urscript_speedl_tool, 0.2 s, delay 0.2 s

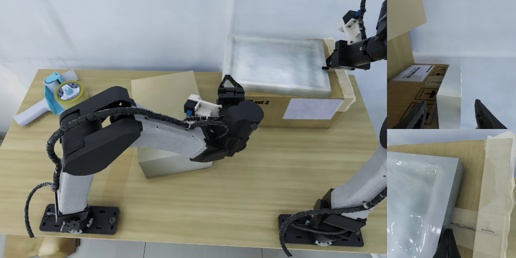R 372 525 532, -28 81 51, 96 26 10, 0. L 79 530 453, -1 10 99, 2 -99 10, 60. Camera 710, -2 86 52, 100 2 0

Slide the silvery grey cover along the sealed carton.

speedl(in_tool([-0.006, -0.046, 0.012, 0.03, -0.01, 0.01]), a=5) # right
rq_move(255) # right
speedl(in_tool([0.000, -0.004, 0.010, -0.01, 0.01, -0.01]), a=5) # left
rq_move(90) # left
